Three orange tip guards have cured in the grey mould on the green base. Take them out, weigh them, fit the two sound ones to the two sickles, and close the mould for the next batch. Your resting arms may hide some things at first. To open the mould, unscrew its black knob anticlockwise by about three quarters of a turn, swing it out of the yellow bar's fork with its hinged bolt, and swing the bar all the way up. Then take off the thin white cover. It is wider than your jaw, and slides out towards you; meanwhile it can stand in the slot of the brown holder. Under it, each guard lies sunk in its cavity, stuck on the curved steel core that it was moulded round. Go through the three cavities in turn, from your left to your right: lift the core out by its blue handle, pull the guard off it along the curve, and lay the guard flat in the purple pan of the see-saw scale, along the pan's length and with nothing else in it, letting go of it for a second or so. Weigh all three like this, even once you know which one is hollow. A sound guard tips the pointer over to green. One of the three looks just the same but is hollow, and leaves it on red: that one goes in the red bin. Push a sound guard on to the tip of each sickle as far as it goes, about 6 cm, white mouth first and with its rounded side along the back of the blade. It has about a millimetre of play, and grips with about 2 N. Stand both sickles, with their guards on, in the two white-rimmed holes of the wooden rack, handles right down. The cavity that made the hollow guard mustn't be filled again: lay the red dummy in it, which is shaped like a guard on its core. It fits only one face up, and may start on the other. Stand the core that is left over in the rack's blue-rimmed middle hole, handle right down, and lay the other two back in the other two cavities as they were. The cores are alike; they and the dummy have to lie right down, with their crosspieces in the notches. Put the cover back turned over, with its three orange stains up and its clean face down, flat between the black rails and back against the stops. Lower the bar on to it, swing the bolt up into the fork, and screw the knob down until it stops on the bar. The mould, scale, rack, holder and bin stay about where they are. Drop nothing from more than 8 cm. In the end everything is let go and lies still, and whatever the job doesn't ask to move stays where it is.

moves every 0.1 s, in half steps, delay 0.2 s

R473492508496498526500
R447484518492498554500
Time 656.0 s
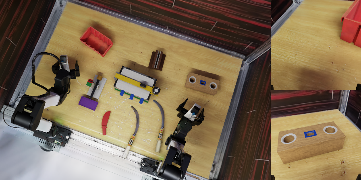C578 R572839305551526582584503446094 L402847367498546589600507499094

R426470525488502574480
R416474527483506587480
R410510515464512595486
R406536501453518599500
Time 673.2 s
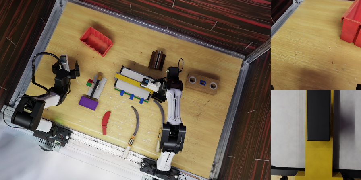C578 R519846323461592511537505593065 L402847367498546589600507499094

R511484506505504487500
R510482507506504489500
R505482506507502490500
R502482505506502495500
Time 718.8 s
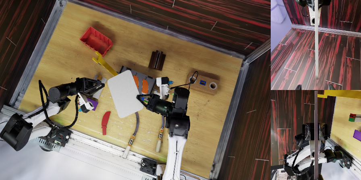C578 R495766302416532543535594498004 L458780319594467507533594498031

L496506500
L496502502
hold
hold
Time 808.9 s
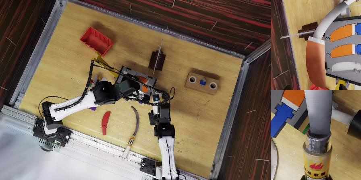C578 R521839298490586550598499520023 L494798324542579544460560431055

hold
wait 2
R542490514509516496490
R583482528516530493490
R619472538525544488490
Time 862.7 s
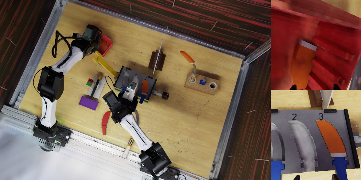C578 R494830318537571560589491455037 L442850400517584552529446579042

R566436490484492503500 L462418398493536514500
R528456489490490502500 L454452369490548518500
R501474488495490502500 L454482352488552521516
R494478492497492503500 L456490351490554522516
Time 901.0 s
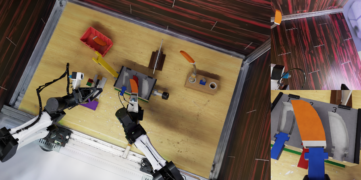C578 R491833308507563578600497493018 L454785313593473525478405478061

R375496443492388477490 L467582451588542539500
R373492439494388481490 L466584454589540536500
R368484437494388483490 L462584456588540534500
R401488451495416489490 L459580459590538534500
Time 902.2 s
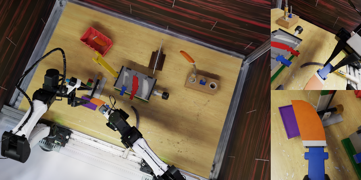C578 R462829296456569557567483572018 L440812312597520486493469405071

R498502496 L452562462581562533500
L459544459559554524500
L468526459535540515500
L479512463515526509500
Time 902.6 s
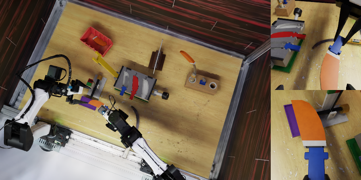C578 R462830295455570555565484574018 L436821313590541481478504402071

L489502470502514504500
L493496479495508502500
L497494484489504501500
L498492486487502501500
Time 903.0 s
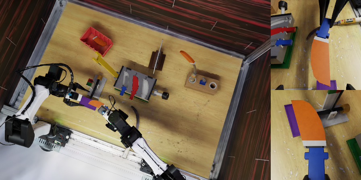C578 R461830295455570555565484575018 L433824310584548477465517408071

L499494487487500501500
L499496489489500501500
L500496491493500499500
L500496496
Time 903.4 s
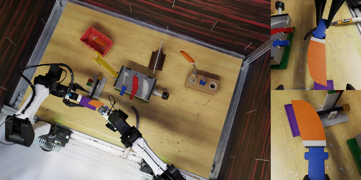C578 R461830295455570555565484575018 L433824309584548474463515408071

L502496499
hold
L503496501
L503496501
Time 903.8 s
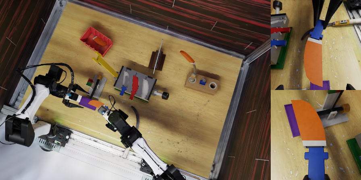C578 R461830295455570555565484575018 L433824308583548473463512408071

L503498501
hold
hold
hold
hold
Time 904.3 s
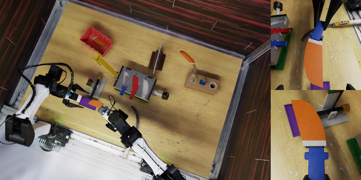C578 R461830295455570555565484575018 L433823308584548473463512408071

hold
hold
hold
hold
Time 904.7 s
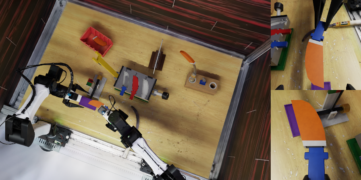C578 R461830295455570555565484575018 L433823308584547473463513408071

hold
L519514494497500499500
L533524491497500497500
L535522491
L536516497498498496500
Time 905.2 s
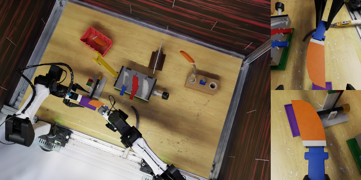C578 R461830295455570555565484575018 L434824308584547473463513408071

L535510504500496496500
L534512502500496496500
L529510502
L520504504
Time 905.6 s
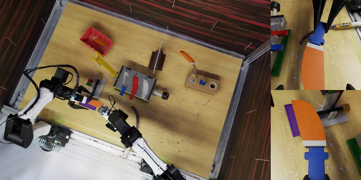C578 R461830295455570555565484575018 L439828306584546471463511408071

L517500503
L518502501
L518504496
L521506497
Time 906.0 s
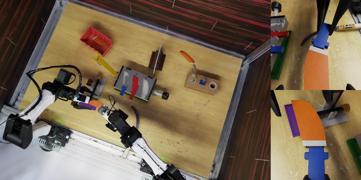C578 R461830295455570555565484575018 L442830306585545472464511407071

L517506499
L513504500
L508504503
L504502505
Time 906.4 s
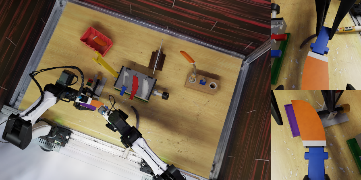C578 R461830295455570555565484575018 L445830305585544471464510407071

L502502504
L501504502
L501504502
L501504502
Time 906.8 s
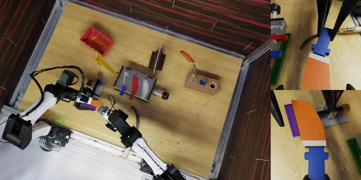C578 R461830295455570555565484575018 L445830305586543472464510407071

L501504502
L499504503
L498504501
hold
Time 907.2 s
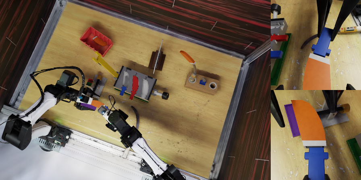C578 R461830295455570555565484575018 L445830305586544473465511407071

hold
L500500500499500498460
L500500500499500498460
L500498500499500498460
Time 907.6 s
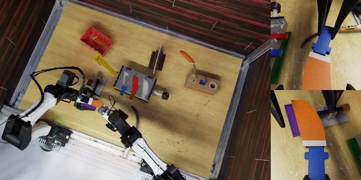C578 R461830295455570555565484575018 L445831306585545473465511407062

L501498502499500498467
L501498502499500498469
L501498502499500498469
L501498502499500498469
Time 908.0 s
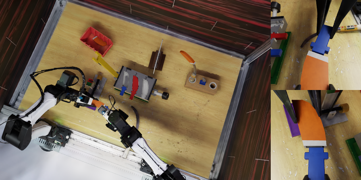C578 R462830295455570555565483574018 L445831305585545473465511407031

R504506498497500499490 L499500503500500500490
R509512496496502495490 L498504505501498502490
R515516493495504494490 L493506508500488504490
R519518494494504492490 L487510510498480505490
R524520495494506492490 L477514513495466504490
R528520498495508489490 L469516519494454505490
R529518502496510491490 L463518521492448506490
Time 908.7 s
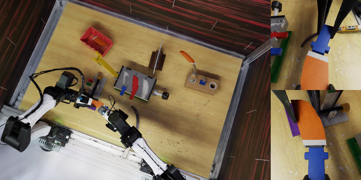C578 R462830295455571554565484575018 L444831305586544476469510406031

R531516506498512490490 L461518525488446508490
R533512509499514489490 L463518526487452506490
R533512509500514491490 L465518525487458506490
R533512509500514491490 L471516522490466507490
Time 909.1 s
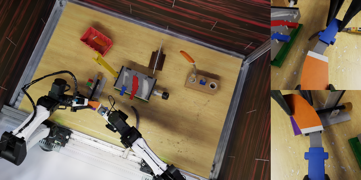C578 R461831294455571553564484575018 L439833305590543493489507401031

R531510510500514491490 L473514519494472507490
R530510508498514492490 L474516516494476507490
R530510508498514492490 L474516514494478507490
R527510507499512494490 L475514512495482504490
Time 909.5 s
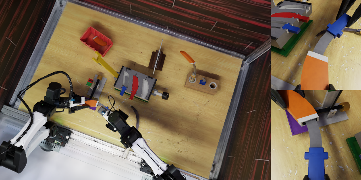C578 R462830295456571555565483574018 L435834306590543504503504400031

R523508507498510496490 L478512510495484504490
R520506506498508496490 L485510507497490503490
R518506505498508496490 L491508504497494503490
R517506503498508496490 L495506504
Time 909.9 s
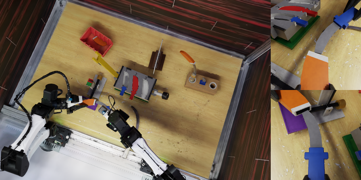C578 R463831295459572556566481572018 L432835307589544511511502401031

R517506503499506498490 L495506504
R514506502497506499490 L496504506
R511506499 L496504506
R505506498 L496504506
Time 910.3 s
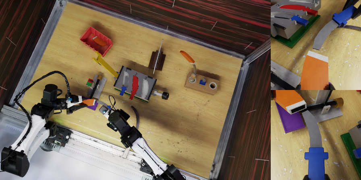C578 R465831296461572557568480571018 L432835307589544511512501401031

R503504497 L497502503
R503504497
R501504497
R501504497
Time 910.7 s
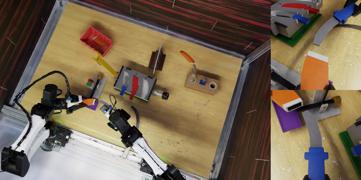C578 R466831296462572557569481570018 L431835308588545512513501401031

R501506497
R501506497
R501506497
R501504497
hold
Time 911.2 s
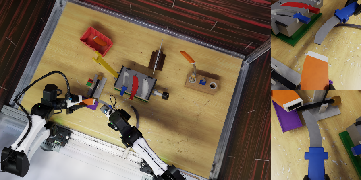C578 R466831296462572557569481570018 L431836308588546513514501401031

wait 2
R528504514503528507490 L486516493500522515490
R559506528505556515490 L470532487502542532490
R583504541510578522490 L459540482500568529490
R590494553515590528490 L454542466501586517490
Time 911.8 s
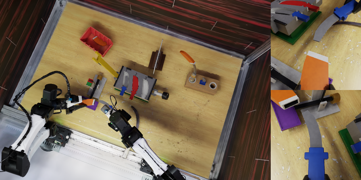C578 R468833296464573559573482566018 L430837308586549510511501401031

R589486560522594534490 L466526458503570503490
R589484560526596539490 L482502455508552494490
R594482561532596541490 L493488466509532491490
R595484560537594542490 L498486477506518493490
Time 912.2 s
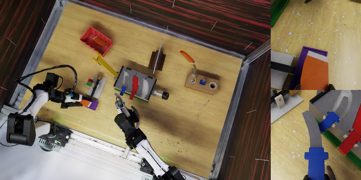C578 R481836301485568572594489531018 L424845308578560483482496402031

R592490557539590542490 L500488485500510496490
R588498552538584540490 L500488491497506497490
R562520540530562528490 L501488493494504496490
R540536530524544520490 L501490493495502498490
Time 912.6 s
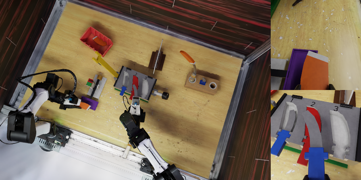C578 R495836308508557582599506487018 L423845305578559478472501404031

R521526521518526511490 L501494493495500498490
R512508517514516507490 L502496495
R507488516513510505490 L501496497
R506486513510508502490
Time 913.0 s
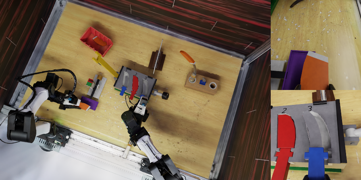C578 R501842310520552583593516468018 L423844305577559476471500404031

R507494510506506499490
R508496507504506498490 L503498501
R505498506504504498490
R504500505
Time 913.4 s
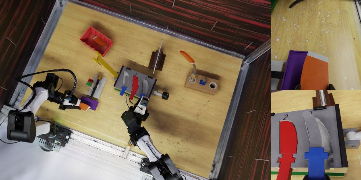C578 R502841311520549585592520467018 L423844304577559476471499404031

hold
hold
hold
hold
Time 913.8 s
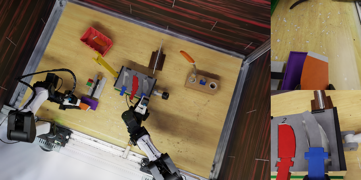C578 R502840312522548585592520465018 L423843304578558476471499404031

R499510498 L512512512501498502490
R499518498502500499490 L524524524502496504490
R501516497 L521522521
R502520495501500497490 L525528521499494503490
R500516496504500498490 L523530522499492503490
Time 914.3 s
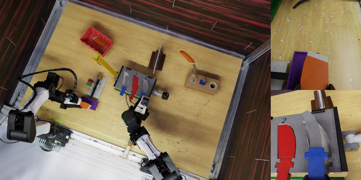C578 R502842312522547585592520465018 L425844306578559478472501404031

R500516496 L525530521500494504490
R499514494 L517524519500496504490
R498506496 L512524517
R498504496 L507526510
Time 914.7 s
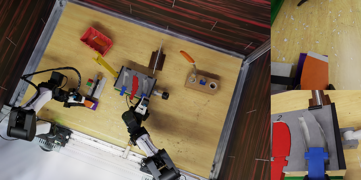C578 R503844312523546585591520464018 L428847309578559480474501403031

R498506495 L507528506
R497506493 L505524502
R498508492 L503524503
R499508494 L503526501
